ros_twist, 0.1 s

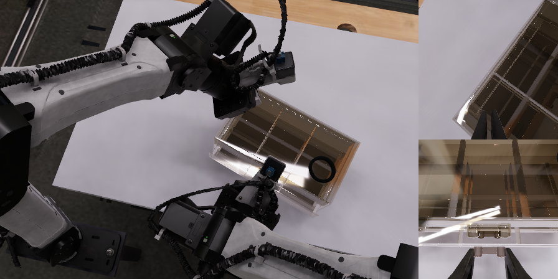R 160 -101 58, 68 -25 -69, -34 -94 0, 36. L 313 -63 119, 19 -59 -78, -95 -30 -1, 6. Camera 14 -40 709, 33 7 -94, 20 -98 0

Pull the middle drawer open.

right_twist: {linear: {x: -0.032, y: 0.014, z: 0.001}, angular: {x: 0.09, y: 0.30, z: -0.01}}
right_gripper: {position: 0.033}
left_twist: {linear: {x: 0.000, y: 0.000, z: 0.000}, angular: {x: 0.00, y: 0.00, z: 0.00}}
left_gripper: {position: 0.006}
